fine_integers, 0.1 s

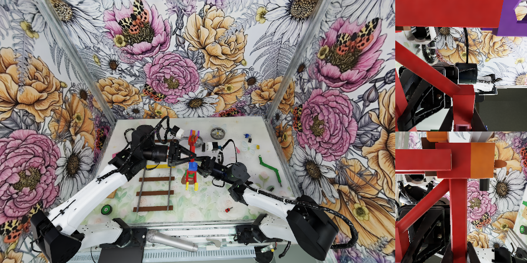R 224 -4 311, 31 92 24, 21 18 -96, 14. L 207 -13 366, -4 -98 -18, -21 -17 96, 16. Camera -98 -26 885, 63 -1 -77, -3 -100 0
22409,-434,31090,-13373,1187,-3967,1395,20735,-1350,36587,17408,-2198,1198,1594

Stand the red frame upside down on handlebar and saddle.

22423,-517,30560,-13418,1213,-3839,4492,20637,-1316,36674,17362,-2274,1285,0
